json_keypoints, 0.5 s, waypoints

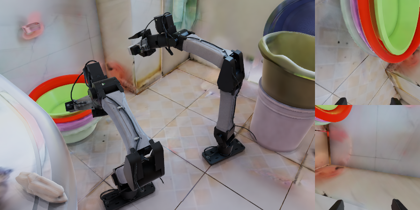R 453 -1 392, 75 57 -33, 30 15 94, 57. L 233 241 289, 67 -1 -75, 74 -12 66, 51. Camera -491 362 875, 68 -35 -64, -45 -89 0
{"right": {"points": [362.6, -68.8, 431.7, 441.6, -6.5, 355.8, 464.7, 5.1, 428.7]}, "left": {"points": [152.8, 241.5, 378.1, 258.9, 236.2, 312.0, 206.7, 244.9, 265.2]}}

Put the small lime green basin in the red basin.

{"right": {"points": [362.6, -68.8, 431.7, 441.5, -6.6, 355.4, 464.8, 5.2, 429.2]}, "left": {"points": [153.4, 242.0, 365.4, 256.5, 240.7, 294.5, 201.7, 249.2, 250.2]}}
